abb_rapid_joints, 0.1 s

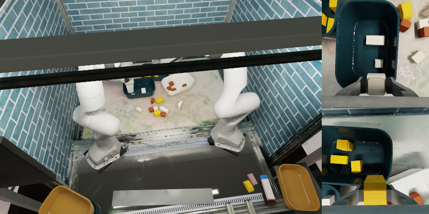R joints -41 34 18 -109 -16 142 85, 558 -66 117, 2 1 -100, -3 -100 -2, 31. L joints 22 12 11 -146 -3 159 113, 432 214 110, 3 1 -100, -100 -8 -3, 30. Camera -571 113 1191, 59 -8 -81, -13 -99 0
T_ROB_R: MoveAbsJ [-41.5,33.6,18.0,-108.9,-15.7,141.6,85.0], vmax, fine, tool0;
T_ROB_R: g_MoveTo 30.8;
T_ROB_L: MoveAbsJ [21.9,11.8,10.9,-146.1,-3.3,159.0,112.6], vmax, fine, tool0;
T_ROB_L: g_MoveTo 30.3;

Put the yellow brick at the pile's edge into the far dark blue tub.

T_ROB_R: MoveAbsJ [-38.6,41.5,16.7,-97.2,-15.7,136.8,87.4], vmax, fine, tool0;
T_ROB_R: g_MoveTo 26.2;
T_ROB_L: MoveAbsJ [26.8,18.4,8.8,-138.6,-6.9,156.7,121.4], vmax, fine, tool0;
T_ROB_L: g_MoveTo 24.9;
